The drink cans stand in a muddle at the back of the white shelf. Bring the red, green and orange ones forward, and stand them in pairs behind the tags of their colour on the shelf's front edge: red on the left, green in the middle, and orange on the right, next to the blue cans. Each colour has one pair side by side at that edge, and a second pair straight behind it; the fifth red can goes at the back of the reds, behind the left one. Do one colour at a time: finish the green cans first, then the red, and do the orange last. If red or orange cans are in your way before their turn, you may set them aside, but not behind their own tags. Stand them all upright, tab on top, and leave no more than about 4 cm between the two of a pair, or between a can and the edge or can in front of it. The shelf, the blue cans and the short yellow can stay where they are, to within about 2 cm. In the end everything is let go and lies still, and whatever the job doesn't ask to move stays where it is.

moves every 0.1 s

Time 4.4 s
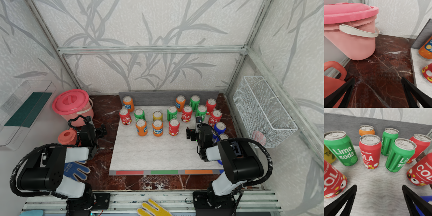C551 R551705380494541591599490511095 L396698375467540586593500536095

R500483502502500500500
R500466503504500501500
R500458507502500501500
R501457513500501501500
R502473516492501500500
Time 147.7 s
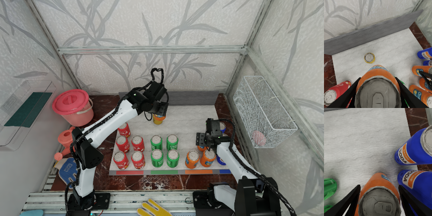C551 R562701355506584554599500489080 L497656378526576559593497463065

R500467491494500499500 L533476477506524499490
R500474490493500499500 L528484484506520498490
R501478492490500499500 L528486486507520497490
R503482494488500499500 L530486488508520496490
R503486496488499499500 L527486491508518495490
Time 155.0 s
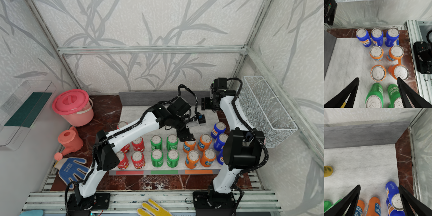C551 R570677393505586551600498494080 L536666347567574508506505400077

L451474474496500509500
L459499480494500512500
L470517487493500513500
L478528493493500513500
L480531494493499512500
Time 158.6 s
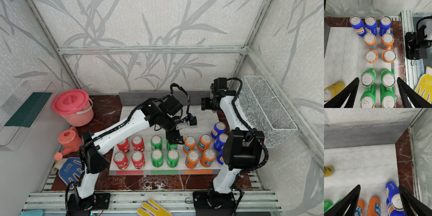C551 R570677393505586551600498494080 L524663341558582503505500400077

done
